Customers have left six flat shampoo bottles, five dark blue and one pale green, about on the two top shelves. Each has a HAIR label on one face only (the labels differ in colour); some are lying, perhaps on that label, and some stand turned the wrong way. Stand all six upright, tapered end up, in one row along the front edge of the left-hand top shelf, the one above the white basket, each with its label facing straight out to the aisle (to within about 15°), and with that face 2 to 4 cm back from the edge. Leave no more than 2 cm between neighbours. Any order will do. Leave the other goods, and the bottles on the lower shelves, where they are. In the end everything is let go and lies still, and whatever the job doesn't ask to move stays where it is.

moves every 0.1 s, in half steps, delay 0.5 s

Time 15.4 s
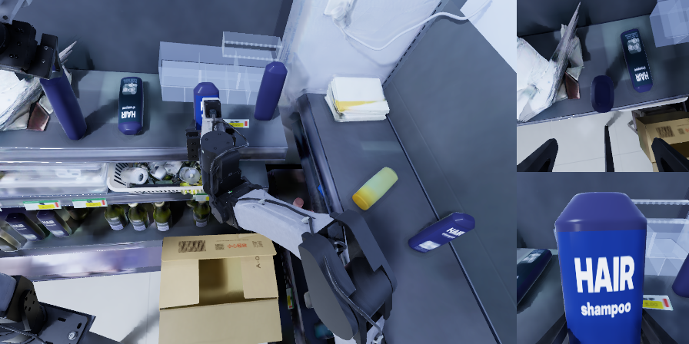C555 R497629374481513597598496520056 L422597359501586550600500497092

R501376522544510521490
R503376522542510521490
R503380520542510521490
R502384518539510520490
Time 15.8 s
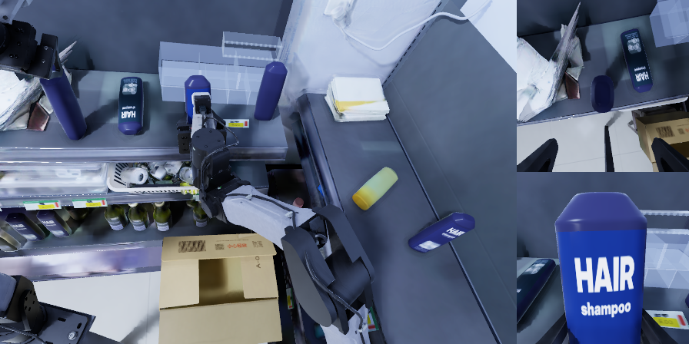C555 R491628378480506598598496520056 L422597359501586550600500497092

R507386515537510520490
R512388509536510521490
R516388509536510521490
R519386510536510521490
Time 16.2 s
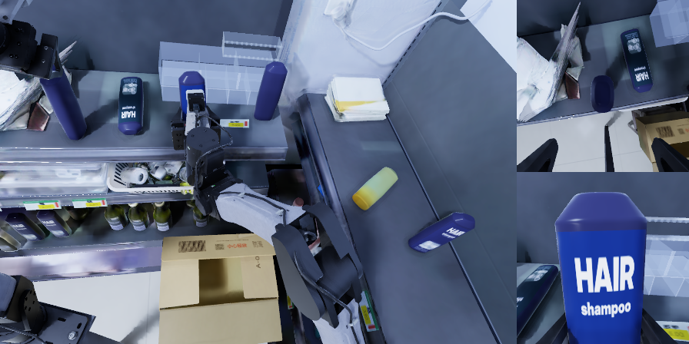C555 R489627380480502598598495520056 L422597359501586550600500497092

R519388510536510521490
R519390510533508519490
R518394506531508520490
R517412502526506517490
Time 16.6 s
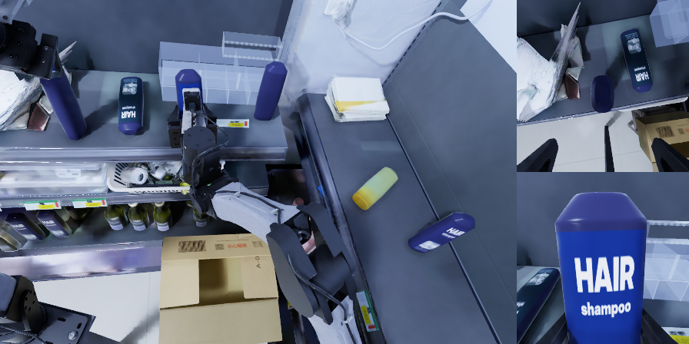C555 R487627381480500598598495520056 L422597359501586550600500497092

R512436499520504514490
R510458498515502511490
R505472497510500506490
R502482498505498505490
